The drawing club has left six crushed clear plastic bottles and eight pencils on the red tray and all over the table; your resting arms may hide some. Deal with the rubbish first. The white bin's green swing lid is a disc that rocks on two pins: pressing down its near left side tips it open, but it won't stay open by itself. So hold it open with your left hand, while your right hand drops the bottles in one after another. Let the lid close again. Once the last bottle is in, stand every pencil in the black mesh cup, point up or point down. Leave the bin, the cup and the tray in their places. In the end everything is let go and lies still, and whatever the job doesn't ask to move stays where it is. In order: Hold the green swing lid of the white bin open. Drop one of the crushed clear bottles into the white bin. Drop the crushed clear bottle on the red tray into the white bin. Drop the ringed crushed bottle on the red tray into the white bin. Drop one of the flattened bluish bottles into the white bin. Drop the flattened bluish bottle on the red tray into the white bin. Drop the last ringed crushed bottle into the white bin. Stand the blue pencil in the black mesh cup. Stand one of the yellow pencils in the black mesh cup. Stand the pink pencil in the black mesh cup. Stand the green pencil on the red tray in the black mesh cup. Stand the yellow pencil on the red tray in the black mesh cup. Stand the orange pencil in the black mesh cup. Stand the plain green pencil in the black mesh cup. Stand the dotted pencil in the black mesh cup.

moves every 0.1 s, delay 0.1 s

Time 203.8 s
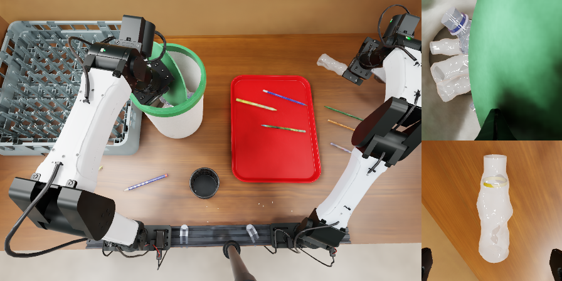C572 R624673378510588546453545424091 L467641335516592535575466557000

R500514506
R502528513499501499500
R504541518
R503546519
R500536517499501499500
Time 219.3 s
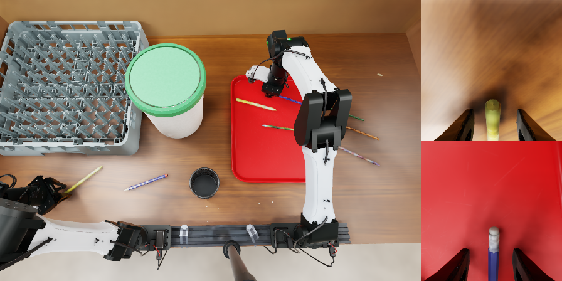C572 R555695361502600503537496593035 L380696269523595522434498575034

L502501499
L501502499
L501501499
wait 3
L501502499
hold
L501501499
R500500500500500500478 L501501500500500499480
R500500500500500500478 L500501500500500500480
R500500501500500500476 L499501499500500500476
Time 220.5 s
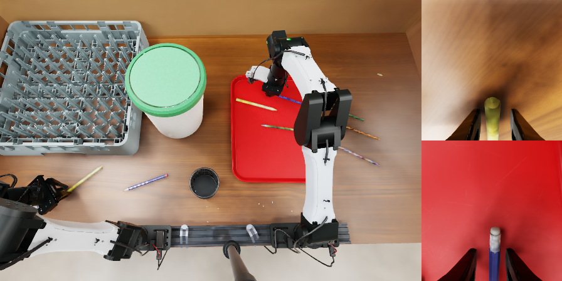C572 R555696361502600503537496593014 L380696270524594523434498575015

R500500501501500500486 L498501498499500500485
R500499501501500500494 L498502497499500500492
R500500501500500500494 L498501497499500500492
R500500501500500500494 L498501497499500500492
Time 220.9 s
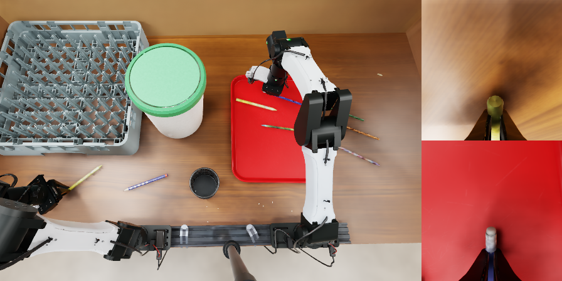C572 R555696361502600503537496593006 L380695270523594524434498575008

L498501497
L498501497
L498501497
L499501498
L499501498
L499501498
L499501499
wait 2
L499501499
L499501499
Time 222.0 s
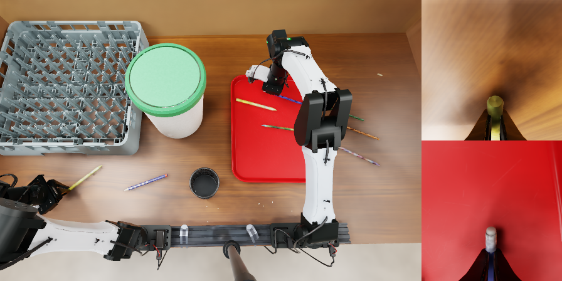C572 R555695362502600504537495593006 L380695270523594524434498575008

L499501499
L499501499
R497479499501500501494 L499501499
R495457499503500501494 L499501499
R481444487505500505494 L499501499
R468436476507501508494 L499501499
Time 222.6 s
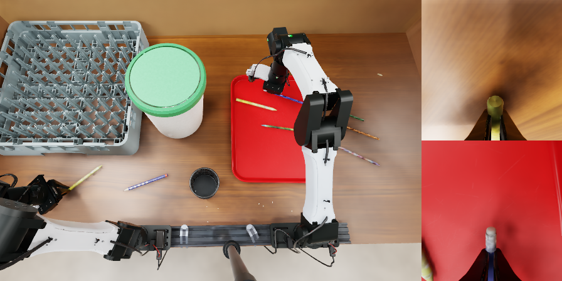C572 R555691360502600503537497593006 L380695270523594524434498575008

R456433457508501512494 L499501499
R449439447508501516494 L499501499
R448448439506501519494 L499501499
R449454436504501520494 L499501499
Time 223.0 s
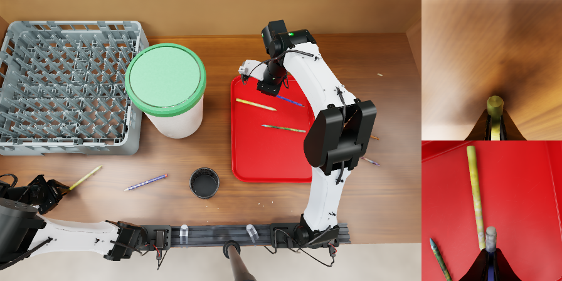C572 R542671348493599512536491593006 L380695270524594524434498575008

R450456434504502522494 L499501499
R449456434505502524494 L499501499
R449455433505502526494 L499501499
R450456432504501527494 L499501499
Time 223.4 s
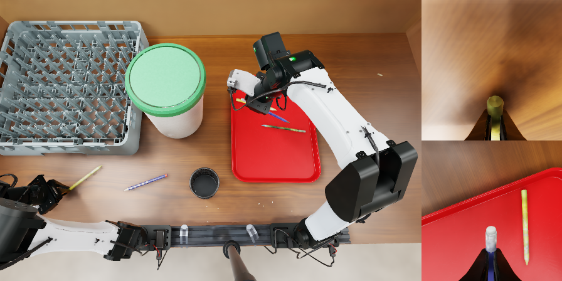C572 R526656329474594521537489592006 L380695270524594524434498575008

R451459431503501529494 L499501499
R452461430503501531494 L499501499
R455463431504502533494
R458464432504503533494 L499501499
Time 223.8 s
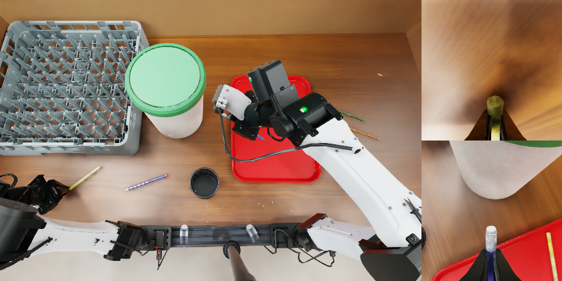C572 R508639310446578533538488592006 L380695270524594524434498575008

R461467433503503535494 L499501499
R463471436502503536494 L499501499
R472483445500504533494
R480494456499506528494
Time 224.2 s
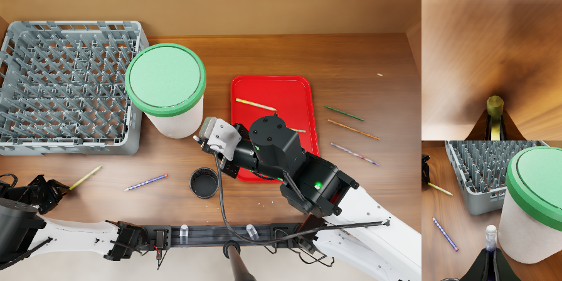C572 R491622287417541538538491592006 L380695270524594524434498575008

R492519471497507519494
R500538482497507513494
R507570493495507502494
R510591498494506494494
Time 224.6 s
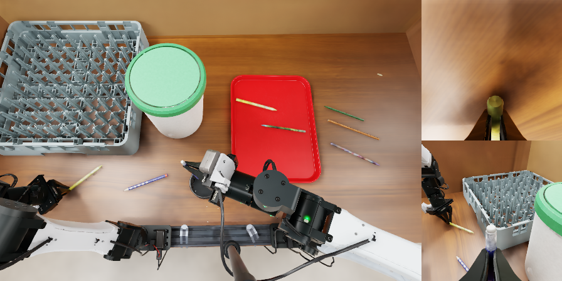C572 R485623276409516539540500592006 L380695270524594524434498575008

R513591499495504491494
R515583497496503492494
R515561495497502495494
R514548495498501496494
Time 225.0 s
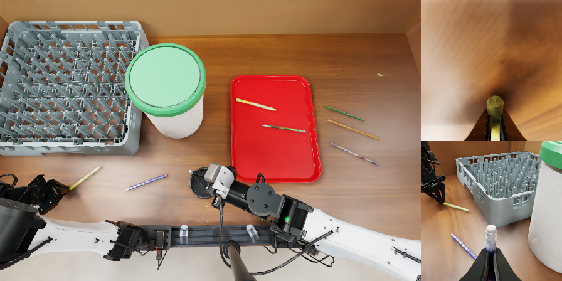C572 R488647275411520542543501590006 L380695270524594524434498575008

R511525498499501498494
R508510500500501499494
R507503501501501499528
R506503500501500499528
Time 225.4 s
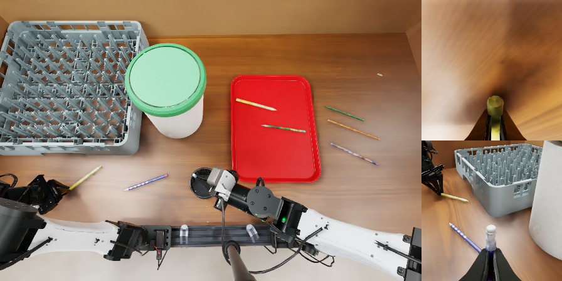C572 R489652275412521542543501590010 L380695270524594524434498575008

R506503500501500500519
R505504500
R505505500
R506505500
